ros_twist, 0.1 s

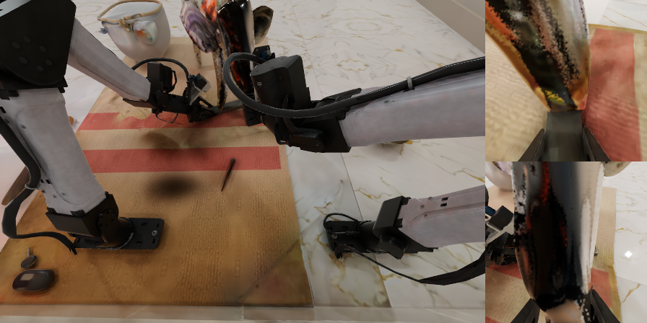R 322 -23 158, 86 28 -42, 31 -95 2, 46. L 426 126 19, 32 -80 -50, -92 -38 2, 35. Camera -30 0 454, 48 1 -88, 1 -100 -1

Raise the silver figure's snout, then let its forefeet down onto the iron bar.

right_twist: {linear: {x: 0.022, y: 0.030, z: 0.064}, angular: {x: 0.25, y: -0.17, z: -0.06}}
right_gripper: {position: 0.000}
left_twist: {linear: {x: 0.000, y: 0.000, z: 0.000}, angular: {x: 0.00, y: 0.00, z: 0.00}}
left_gripper: {position: 0.000}
